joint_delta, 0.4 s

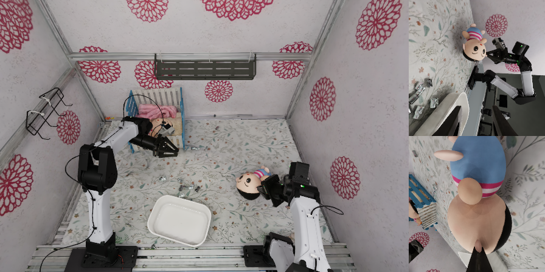R joints -18 54 41 -54 -33 48, 217 -280 143, 48 42 -77, -68 -37 -63, 1. L joints -11 126 105 -82 74 18, 359 66 198, -24 -93 -27, -16 -24 96, 35. Camera -129 -67 889, 64 1 -77, 0 -100 -2

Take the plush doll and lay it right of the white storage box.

R470505444550486447499 L500500501500500501501
